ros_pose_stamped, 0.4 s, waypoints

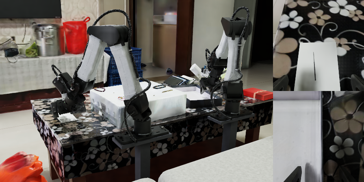R 314 -368 33, 55 -15 -83, -26 -97 0, 57. L 372 414 24, 76 1 -64, 3 -100 2, 94. Camera -813 697 447, 85 -46 -26, -48 -88 0
right_pose: {position: {x: 0.3144, y: -0.3680, z: 0.0327}, orientation: {x: 0.947, y: -0.123, z: 0.293, w: 0.038}}
right_gripper: {position: 0.0571}
left_pose: {position: {x: 0.3719, y: 0.4137, z: 0.0239}, orientation: {x: 0.907, y: 0.018, z: 0.421, w: 0.004}}
left_gripper: {position: 0.0940}

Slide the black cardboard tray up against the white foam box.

right_pose: {position: {x: 0.3144, y: -0.3675, z: 0.0317}, orientation: {x: 0.947, y: -0.125, z: 0.294, w: 0.036}}
right_gripper: {position: 0.0165}
left_pose: {position: {x: 0.3709, y: 0.4153, z: 0.0214}, orientation: {x: 0.907, y: 0.018, z: 0.422, w: 0.004}}
